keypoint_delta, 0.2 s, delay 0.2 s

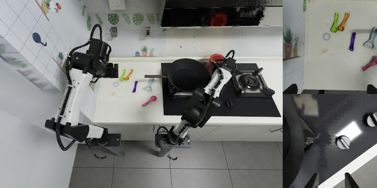R 400 737 421, 23 96 12, 78 -11 -62, 37. L -190 583 445, 2 88 48, 100 -2 0, 94. Camera 887, -2 88 48, 100 2 0

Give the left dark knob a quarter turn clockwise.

R555524487464502478472509508 L500500500
